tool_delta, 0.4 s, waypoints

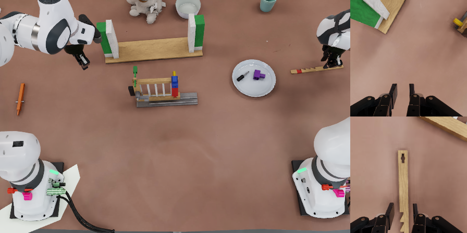R 632 1180 785, 1 100 0, 13 0 -99, 34. L -365 1053 700, 0 100 1, 62 0 -79, 23. Camera 1232, -1 91 41, 100 1 0

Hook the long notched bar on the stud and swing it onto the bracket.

R500500538500500500499 L500500500500500500501
